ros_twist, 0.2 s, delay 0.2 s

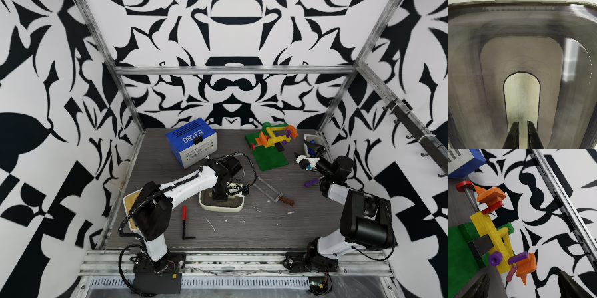R 414 -298 229, 81 59 0, 26 -35 90, 72. L 250 59 98, 10 -5 -99, -99 9 -10, 10. Camera -115 53 894, 62 -1 -78, 0 -100 0

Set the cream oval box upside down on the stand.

right_twist: {linear: {x: -0.116, y: 0.074, z: 0.058}, angular: {x: 0.88, y: 0.77, z: 0.15}}
right_gripper: {position: 0.089}
left_twist: {linear: {x: 0.097, y: -0.137, z: 0.163}, angular: {x: -0.81, y: -0.39, z: 0.63}}
left_gripper: {position: 0.036}
